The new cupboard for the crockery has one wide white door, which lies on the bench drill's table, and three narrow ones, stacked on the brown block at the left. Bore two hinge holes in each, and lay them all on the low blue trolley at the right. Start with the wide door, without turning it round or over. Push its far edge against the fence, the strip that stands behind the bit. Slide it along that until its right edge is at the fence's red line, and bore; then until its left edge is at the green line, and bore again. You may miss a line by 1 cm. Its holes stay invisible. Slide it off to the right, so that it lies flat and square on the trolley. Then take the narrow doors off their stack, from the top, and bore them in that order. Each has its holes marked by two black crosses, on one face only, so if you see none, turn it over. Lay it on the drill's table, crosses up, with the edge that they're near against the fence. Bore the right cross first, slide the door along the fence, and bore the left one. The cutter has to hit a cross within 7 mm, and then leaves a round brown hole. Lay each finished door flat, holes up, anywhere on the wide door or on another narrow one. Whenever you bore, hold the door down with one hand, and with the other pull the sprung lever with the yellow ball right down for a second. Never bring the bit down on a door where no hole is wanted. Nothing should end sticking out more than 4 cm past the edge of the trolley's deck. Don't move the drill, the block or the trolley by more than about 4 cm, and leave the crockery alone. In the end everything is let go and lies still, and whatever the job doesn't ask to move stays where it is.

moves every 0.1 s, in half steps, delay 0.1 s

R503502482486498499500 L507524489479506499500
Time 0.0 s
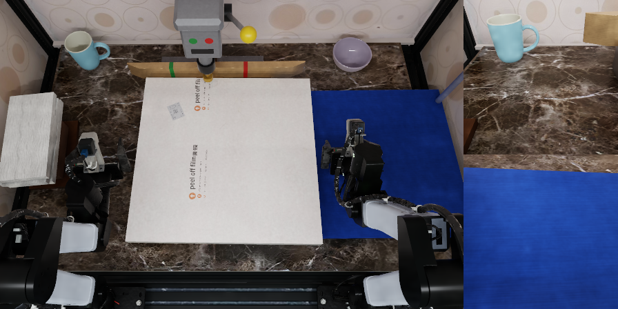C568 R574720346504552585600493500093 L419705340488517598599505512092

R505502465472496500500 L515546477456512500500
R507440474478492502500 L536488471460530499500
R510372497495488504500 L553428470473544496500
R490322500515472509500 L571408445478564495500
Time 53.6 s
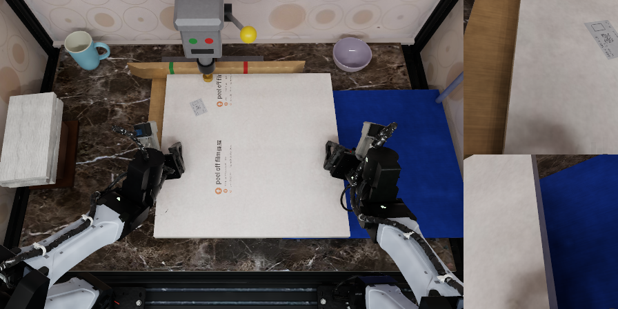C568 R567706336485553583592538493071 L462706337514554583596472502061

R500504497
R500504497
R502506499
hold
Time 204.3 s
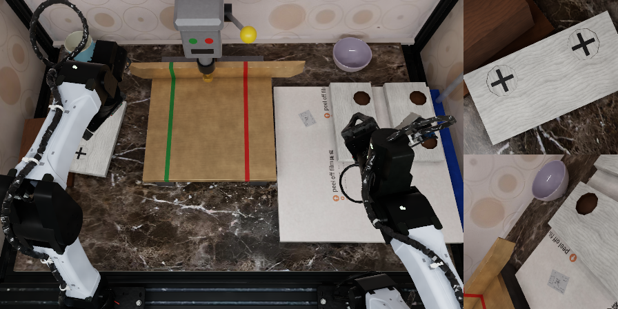C568 R568673334508547588565564460066 L416692350452585520551508586091

R424446464490452424500
R426440478498464427500
R423446491499474429500
R408468500499482429500
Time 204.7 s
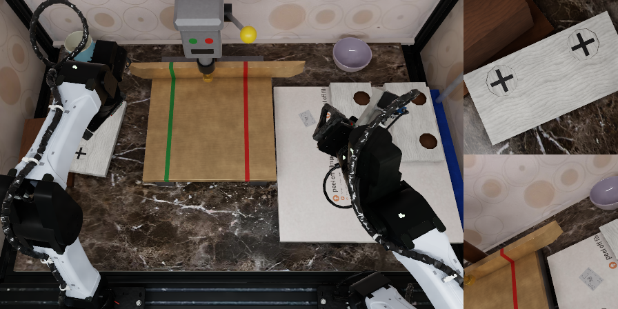C568 R550653332494536593588546488063 L416692350452585521551508586091

R398480508500488430500
R391482511503490433500
R387474517507490435500
R390470533510492446500
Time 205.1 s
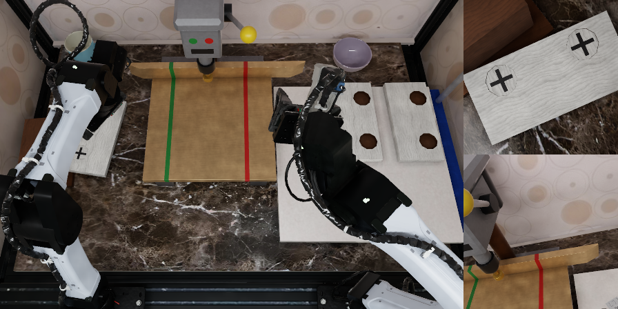C568 R527640335488529595597523505063 L416692350452586521551508586091

R394474547509492454500
R441504563501502463500
R481530572493508469500
R509548546489510473500
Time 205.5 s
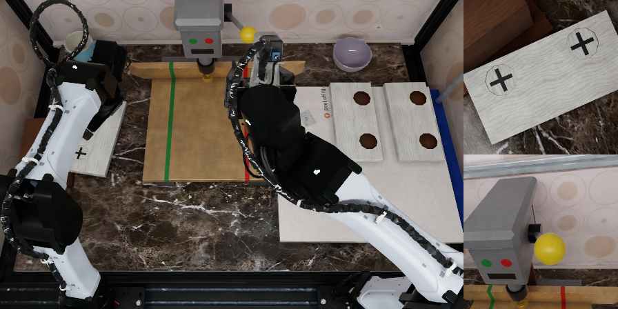C568 R509630343485520597599510513063 L416692350453586521551507586091

R519550526487508477500
R512550506486504480500
R508550501485502481500
R508550501485502481500
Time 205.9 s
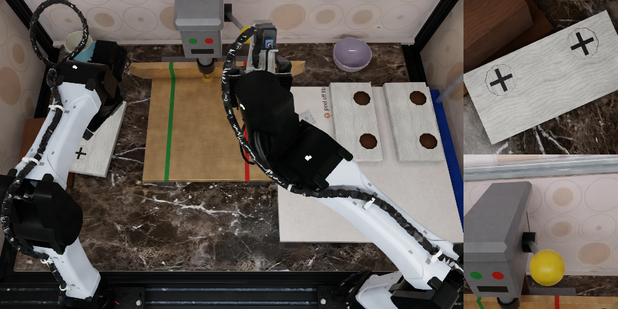C568 R509630348488519597599507511063 L416692350453586521551507586091

R508552501485502481500
R510550500486502483500
R507548499485502484500
R506546498486502486500
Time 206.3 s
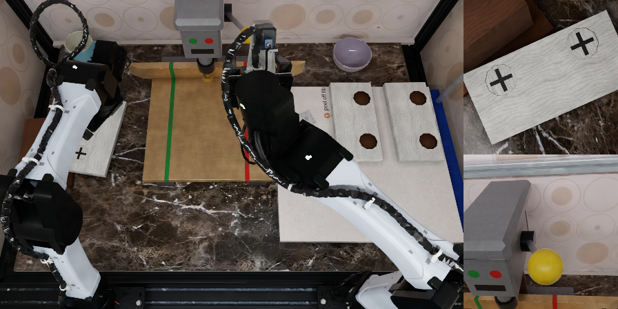C568 R510630348489520597599505510063 L416692350453586521551507586091

R504540499488502489500
R504528499494502492500
R504516499
R504508499
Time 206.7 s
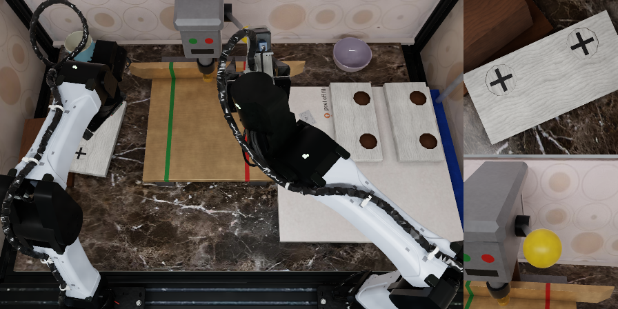C568 R510635348490526596599500510063 L416692350453586521551507586091

hold
R502494499
R502494499
R502494499
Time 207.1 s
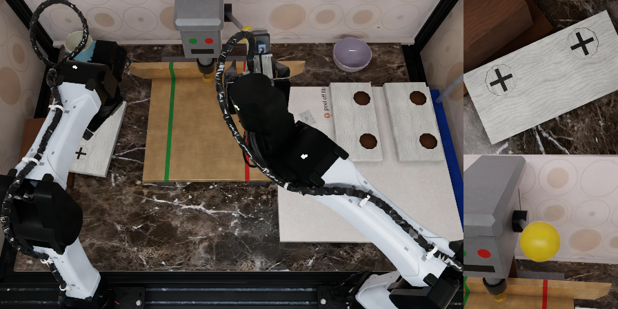C568 R510636348491527596600499509063 L416692350453586521551507586091

R502496499
R499494498
R500494500
R499490498
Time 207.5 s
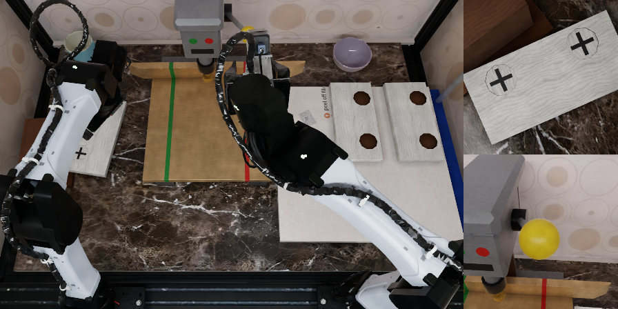C568 R510637348491527596600499509063 L416692350453586521551507586091

R499492498
R499492498 L504516520491536492500
R500492500 L509532539479574484500
R500492500 L493550549469598474500
R499492498 L476554553465608469500
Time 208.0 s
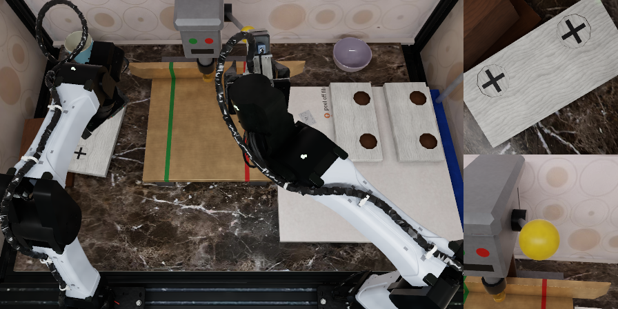C568 R510637348491527596600499509063 L417695352461589522565511575091

R500494497 L468566546459612466500
R502494499 L473570543457614463500
R502494499 L471558562468610464500
R500496497 L468550578478602466500
